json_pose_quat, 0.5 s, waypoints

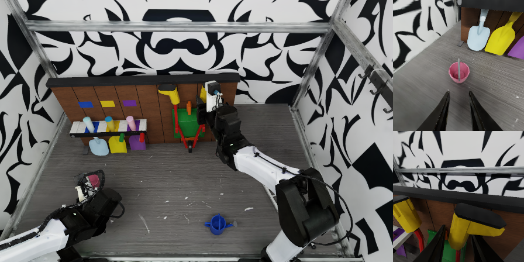R 471 -96 314, 95 32 -1, 32 -95 0, 44. L 227 290 85, 76 41 -51, 48 -88 -1, 36. Camera -127 -58 870, 63 -2 -78, 0 -100 2
{"right": {"position": [0.471, -0.096, 0.314], "rotation": [0.113, -0.701, -0.114, -0.695], "gripper": 0.044}, "left": {"position": [0.227, 0.290, 0.085], "rotation": [0.124, -0.842, -0.212, -0.480], "gripper": 0.036}}

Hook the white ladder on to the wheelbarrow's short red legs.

{"right": {"position": [0.426, -0.127, 0.300], "rotation": [0.106, -0.735, -0.121, -0.659], "gripper": 0.051}, "left": {"gripper": 0.035}}
